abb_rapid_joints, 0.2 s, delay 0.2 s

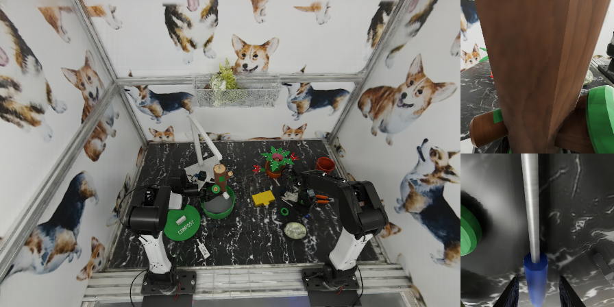R joints 11 104 61 -55 8 -36, 270 -273 14, -11 -15 -98, 75 -66 2, 40. L joints -5 108 41 44 78 21, 340 113 131, 12 -99 -7, -99 -12 2, 51. Camera -129 70 893, 66 -1 -75, -2 -100 -1
T_ROB_R: MoveAbsJ [10.9,104.0,61.0,-54.9,7.9,-35.8], vmax, fine, tool0;
T_ROB_R: g_MoveTo 40.4;
T_ROB_L: MoveAbsJ [-4.5,107.8,40.9,43.7,77.9,21.3], vmax, fine, tool0;
T_ROB_L: g_MoveTo 50.7;

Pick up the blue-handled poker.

T_ROB_R: MoveAbsJ [10.6,103.9,60.7,-54.7,6.8,-36.5], vmax, fine, tool0;
T_ROB_R: g_MoveTo 42.1;
T_ROB_L: g_MoveTo 41.6;
